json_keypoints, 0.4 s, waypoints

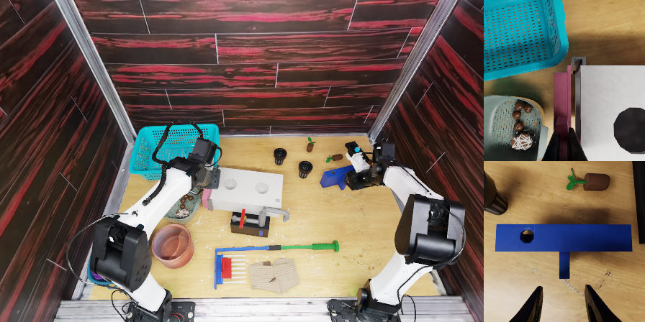R 422 -358 92, 48 13 -87, 27 -96 0, 41. L 386 173 159, 50 -5 -86, -15 -99 -3, 10. Camera -117 52 882, 63 0 -78, -1 -100 -1
{"right": {"points": [364.3, -373.9, 195.6, 413.8, -328.9, 91.5, 430.1, -387.4, 91.7]}, "left": {"points": [325.8, 179.4, 262.9, 384.1, 158.5, 159.0, 388.6, 188.0, 159.9]}}

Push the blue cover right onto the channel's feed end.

{"right": {"points": [383.8, -371.4, 169.4, 435.4, -327.2, 65.9, 451.0, -385.6, 66.5]}, "left": {"points": [324.3, 188.3, 274.5, 384.6, 169.0, 172.0, 388.0, 188.7, 172.2]}}
